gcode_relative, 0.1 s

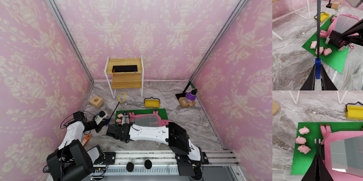R 203 136 90, 65 3 -76, 4 -100 0, 6. L 218 284 105, 47 -65 -59, -81 -59 1, 13. Camera -51 64 797, 63 0 -77, 0 -100 0

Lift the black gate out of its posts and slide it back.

T1 G91 G1 X-0.1 Y0.0 Z-0.4 A-0.3 B-0.1 C-0.2 S25.2
T2 G91 G1 X0.0 Y0.0 Z0.0 A0.0 B0.0 C0.0 S0.0
